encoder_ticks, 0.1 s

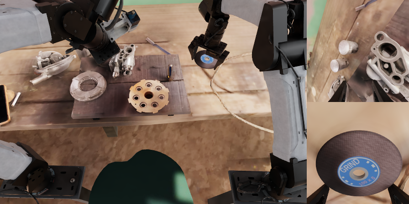R joints 15 142 122 -72 -2 47, 451 -180 14, -5 4 -100, -53 -85 -1, 93. L joints -34 84 67 -40 -22 29, 344 154 177, 63 2 -77, -64 -55 -54, 41. Camera -85 6 559, 53 1 -85, 3 -100 0
2220,3661,3436,1225,2020,2584,93,1660,3003,2816,1594,1803,2379,41

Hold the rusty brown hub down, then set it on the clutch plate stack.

2217,3688,3521,1158,2019,2577,82,1568,2908,2711,1679,1676,2460,40
